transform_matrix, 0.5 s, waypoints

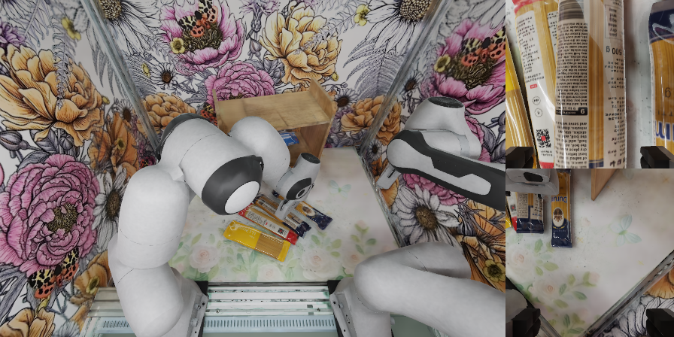R 309 -394 319, 0 0 -100, 74 -67 0, 78. L 315 -101 78, -17 15 -97, 73 -65 -23, 77. Camera -131 58 881, 65 -1 -76, -1 -100 0
right matrix: 0.673 0.740 0.005 0.309 0.740 -0.673 0.004 -0.394 0.006 0.001 -1.000 0.319; gripper: 0.078
left matrix: 0.665 0.727 -0.170 0.315 0.747 -0.648 0.149 -0.101 -0.002 -0.226 -0.974 0.078; gripper: 0.077

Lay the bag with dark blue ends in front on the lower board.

right matrix: 0.674 0.739 0.004 0.309 0.739 -0.674 0.003 -0.394 0.005 0.001 -1.000 0.319
left matrix: 0.653 0.738 -0.168 0.312 0.757 -0.636 0.147 -0.102 0.001 -0.224 -0.975 0.042; gripper: 0.078
